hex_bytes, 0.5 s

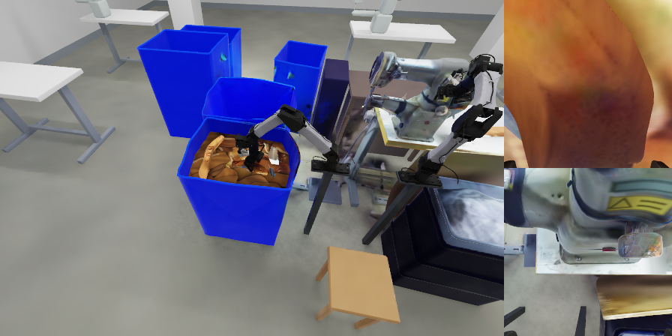R 983 637 1028, 9 87 49, 98 -1 -18, 92. L 10 1044 957, 4 100 -2, 53 0 85, 86. Camera 951, 0 74 67, 100 1 0

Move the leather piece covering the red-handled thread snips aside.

8008008008008008000007F67DC8038028027EC4A8
